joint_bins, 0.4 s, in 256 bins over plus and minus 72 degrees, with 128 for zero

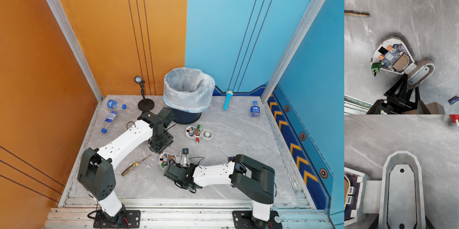R joints 68 110 57 -18 40 61, 242 1 14, 70 -1 -72, -1 -100 0, 42. L joints -35 97 84 -69 5 -78, 273 99 143, 8 -17 -98, 67 -72 18, 40. Camera -123 51 882, 63 1 -77, 1 -100 -1

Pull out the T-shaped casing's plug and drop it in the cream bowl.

128 128 128 128 128 128 0 127 130 116 139 126 129 110
